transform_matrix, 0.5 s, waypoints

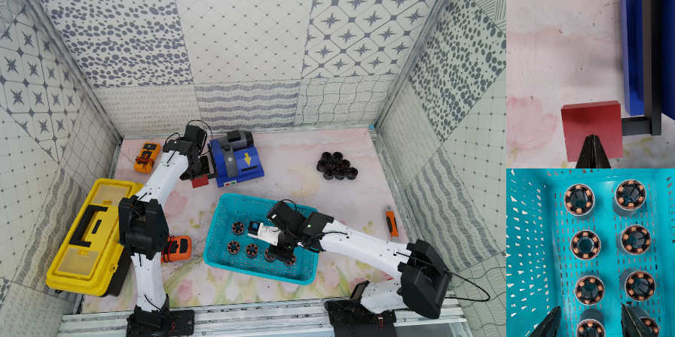R 187 -47 107, 13 38 -92, 94 -34 -1, 55. L 469 201 120, 31 3 -95, 14 -99 1, 2. Camera -108 22 995, 56 -2 -83, -6 -100 -1
right matrix: 0.313 0.941 0.127 0.187 0.862 -0.338 0.378 -0.047 0.399 -0.009 -0.917 0.107; gripper: 0.055
left matrix: 0.942 0.138 0.307 0.469 0.135 -0.990 0.034 0.201 0.309 0.009 -0.951 0.120; gripper: 0.002

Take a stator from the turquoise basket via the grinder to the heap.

right matrix: 0.360 0.929 0.089 0.183 0.848 -0.366 0.384 -0.044 0.390 -0.063 -0.919 0.030
left matrix: 0.949 0.137 0.283 0.465 0.128 -0.990 0.051 0.201 0.288 -0.012 -0.958 0.116
